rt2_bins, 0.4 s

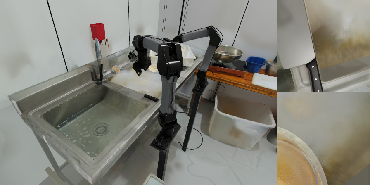R 315 -239 198, 34 9 -94, -77 -55 -33, 5. L 316 92 276, 23 -32 -92, -18 -94 29, 61. Camera -193 848 707, 48 -68 -55, -82 -58 0

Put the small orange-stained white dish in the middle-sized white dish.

0 127 94 146 126 130 114 255 116 163 135 135 120 128 84
